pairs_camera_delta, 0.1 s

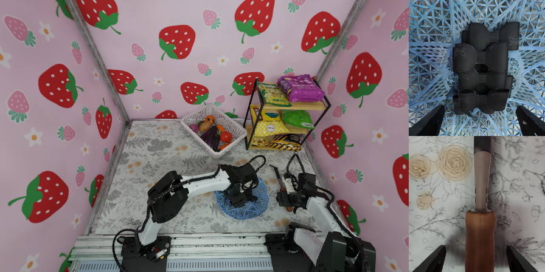R 394 304 872, -3 31 95, 100 -5 5, 69. L 147 279 841, 22 55 81, 37 72 -59, 82. Camera 885, 0 -63 -77

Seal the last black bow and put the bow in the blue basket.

R: position x=+0 y=-3 z=+0 rotation rx=+0.4 ry=+0.1 rz=-0.1 grip=+1 | L: grip=-1
